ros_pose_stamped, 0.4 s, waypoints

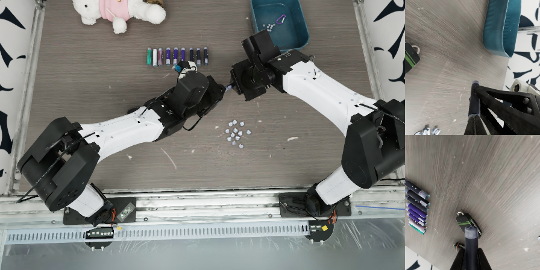R 341 -88 94, 28 35 -89, -84 -37 -41, 13. L 317 -46 116, 55 -62 -55, 24 -52 82, 2. Camera -44 26 861, 29 -2 -96, -3 -100 1
right_pose: {position: {x: 0.3409, y: -0.0878, z: 0.0941}, orientation: {x: -0.827, y: 0.512, z: -0.027, w: 0.229}}
right_gripper: {position: 0.0128}
left_pose: {position: {x: 0.3166, y: -0.0459, z: 0.1160}, orientation: {x: 0.847, y: 0.245, z: 0.203, w: 0.426}}
left_gripper: {position: 0.0025}

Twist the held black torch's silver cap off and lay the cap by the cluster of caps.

right_pose: {position: {x: 0.3533, y: -0.0798, z: 0.0928}, orientation: {x: -0.850, y: 0.475, z: -0.041, w: 0.223}}
right_gripper: {position: 0.0000}
left_pose: {position: {x: 0.2890, y: -0.0235, z: 0.1394}, orientation: {x: 0.847, y: 0.248, z: 0.199, w: 0.425}}
left_gripper: {position: 0.0000}
